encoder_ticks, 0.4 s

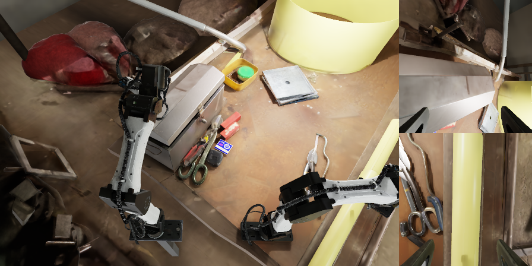R joints -83 85 80 -67 -15 -40, 81 -534 203, 29 -26 -92, -65 -76 1, 74. L joints -11 86 112 -62 -19 -74, 387 200 414, 81 17 -56, 58 -38 72, 83. Camera -192 16 997, 56 3 -83, 2 -100 -3
1103,3019,2961,1286,1880,1588,74,1920,3026,3322,1339,1832,1209,83

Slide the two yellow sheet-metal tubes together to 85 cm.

1102,3021,2964,1279,1879,1586,74,1920,3026,3322,1339,1832,1209,84
